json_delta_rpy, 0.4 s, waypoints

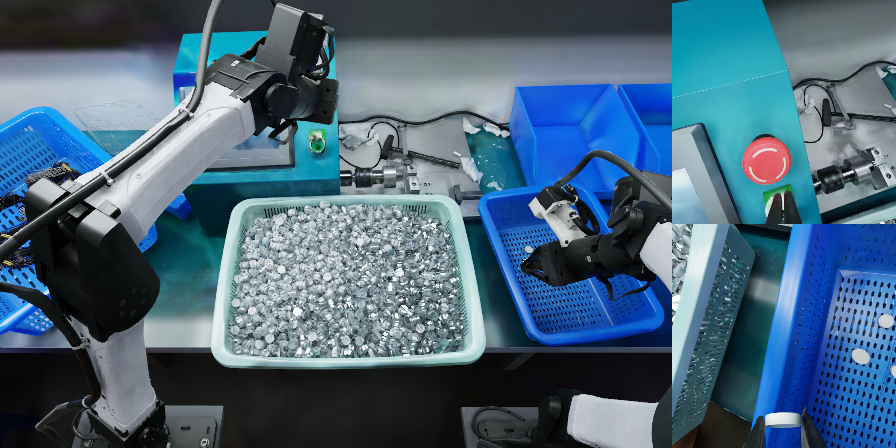R 261 -312 137, 34 35 -87, 35 -91 -23, 19. L 485 47 298, 72 -19 -66, -25 -97 1, 0. Camera -73 -1 779, 54 2 -84, 1 -100 -2

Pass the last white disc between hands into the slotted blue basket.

{"right": {"position": {"x": -1.7, "y": -76.2, "z": -72.9}, "rotation": {"roll": -15.3, "pitch": 7.3, "yaw": -4.6}, "grip": 0.16}, "left": {"position": {"x": 8.1, "y": 0.2, "z": 4.2}, "rotation": {"roll": 0.7, "pitch": -1.1, "yaw": 0.5}}}
